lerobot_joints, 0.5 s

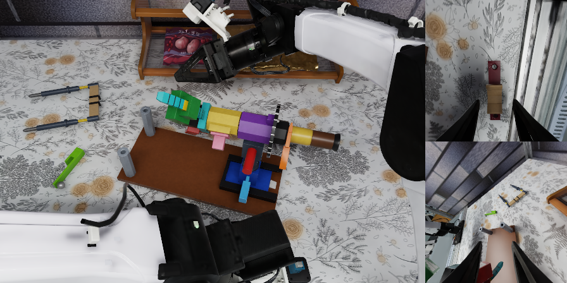R joints 23 129 110 -35 -59 -12, 432 38 168, -6 91 -42, 80 -21 -56, 49. L joints -75 97 61 -39 2 10, 85 -32 45, 3 -25 -97, -100 -8 -1, 57. Camera -30 4 590, 59 -2 -81, -2 -100 1
{"right_j1.pos": 23.5, "right_j2.pos": 128.6, "right_j3.pos": 109.8, "right_j4.pos": -34.9, "right_j5.pos": -59.4, "right_j6.pos": -11.8, "right_grip.pos": 52, "left_j1.pos": -75.1, "left_j2.pos": 97.1, "left_j3.pos": 60.7, "left_j4.pos": -39.1, "left_j5.pos": 2.0, "left_j6.pos": 9.7, "left_grip.pos": 60}

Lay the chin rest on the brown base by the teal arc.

{"right_j1.pos": 23.5, "right_j2.pos": 128.6, "right_j3.pos": 109.8, "right_j4.pos": -34.9, "right_j5.pos": -59.4, "right_j6.pos": -11.8, "right_grip.pos": 52, "left_j1.pos": -74.6, "left_j2.pos": 99.8, "left_j3.pos": 58.5, "left_j4.pos": -32.6, "left_j5.pos": 3.5, "left_j6.pos": 9.8, "left_grip.pos": 60}
